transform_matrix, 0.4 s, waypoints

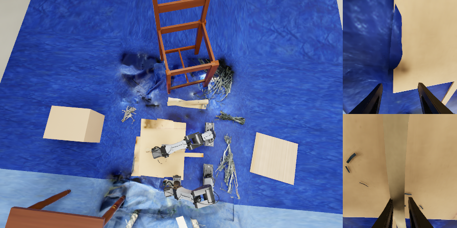R 376 -7 69, 2 0 -100, 7 -100 0, 27. L 258 229 40, 2 -20 -98, 6 -98 20, 64. Camera 331 -47 1403, 2 -21 -98, -100 -9 0
right matrix: 0.998 0.068 0.017 0.376 0.068 -0.998 0.004 -0.007 0.017 -0.003 -1.000 0.069; gripper: 0.027
left matrix: 0.998 0.056 0.017 0.258 0.059 -0.978 -0.202 0.229 0.005 0.203 -0.979 0.040; gripper: 0.064

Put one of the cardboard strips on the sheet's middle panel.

right matrix: 0.999 0.038 -0.012 0.386 0.038 -0.999 -0.002 0.028 -0.012 0.001 -1.000 0.025; gripper: 0.015
left matrix: 0.998 0.053 0.016 0.258 0.055 -0.977 -0.207 0.230 0.005 0.207 -0.978 0.040; gripper: 0.062
